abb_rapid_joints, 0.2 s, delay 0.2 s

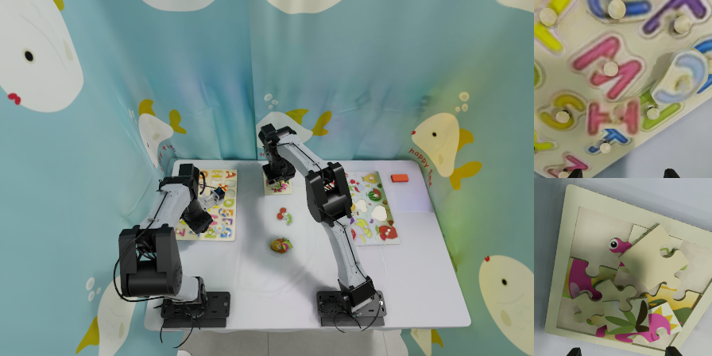R joints 26 137 117 -72 0 6, 411 -24 44, -2 0 -100, 35 -94 0, 49. L joints 3 85 53 -58 0 48, 235 240 69, -1 0 -100, -71 -70 1, 50. Camera -115 18 930, 52 0 -85, -1 -100 0
T_ROB_R: MoveAbsJ [26.2,136.5,117.5,-71.9,-0.1,5.8], vmax, fine, tool0;
T_ROB_R: g_MoveTo 49.5;
T_ROB_L: MoveAbsJ [2.5,85.3,53.1,-58.4,0.1,47.5], vmax, fine, tool0;
T_ROB_L: g_MoveTo 50.1;

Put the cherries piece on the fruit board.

T_ROB_R: MoveAbsJ [27.1,126.5,104.9,-70.7,-0.5,19.7], vmax, fine, tool0;
T_ROB_R: g_MoveTo 25.7;
T_ROB_L: g_MoveTo 49.0;
